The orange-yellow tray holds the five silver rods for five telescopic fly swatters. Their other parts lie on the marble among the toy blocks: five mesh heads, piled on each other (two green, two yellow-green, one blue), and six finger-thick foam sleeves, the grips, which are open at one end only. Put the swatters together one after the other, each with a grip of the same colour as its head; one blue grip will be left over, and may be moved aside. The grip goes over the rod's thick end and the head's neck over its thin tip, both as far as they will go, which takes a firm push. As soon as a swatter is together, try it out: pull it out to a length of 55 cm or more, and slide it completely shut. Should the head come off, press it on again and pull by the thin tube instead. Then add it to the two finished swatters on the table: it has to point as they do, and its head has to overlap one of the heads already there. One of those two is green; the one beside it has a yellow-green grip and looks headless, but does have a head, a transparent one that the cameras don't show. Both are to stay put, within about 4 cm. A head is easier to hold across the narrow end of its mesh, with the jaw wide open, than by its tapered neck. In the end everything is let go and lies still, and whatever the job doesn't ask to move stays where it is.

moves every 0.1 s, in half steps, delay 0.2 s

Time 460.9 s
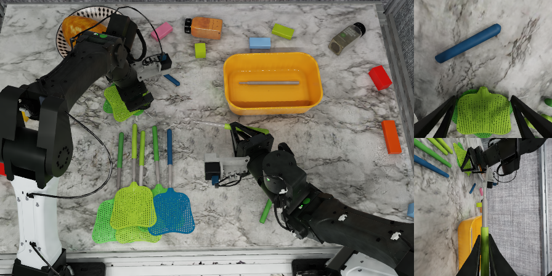C569 R516676326456528585501405532012 L457707362519597512543502410091

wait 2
L497502497
L496502496
L494502495
L493502493
L493504493
L491510492
L493514490
L490516490
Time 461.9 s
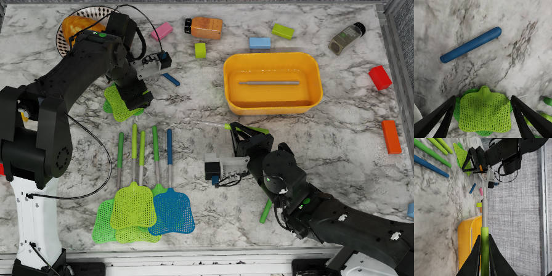C569 R516676326456528585501405532012 L457706362519597513543503410091

L491512492
L493510493
L494510495
L494510495
L494508495
